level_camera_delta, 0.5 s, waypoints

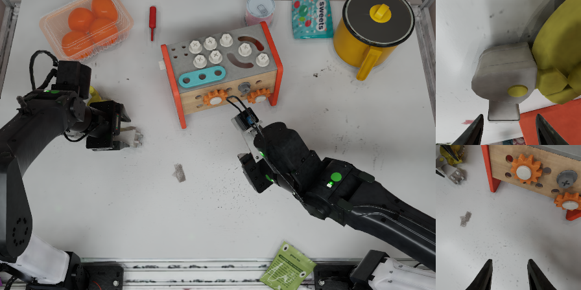R 71 727 236, -40 77 50, 79 1 62, 38. L -211 827 317, 40 91 14, 3 -16 99, 56. Camera 876, 1 94 33, 100 -1 0

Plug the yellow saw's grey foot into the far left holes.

R501500501500500500500 L497520497496500504501
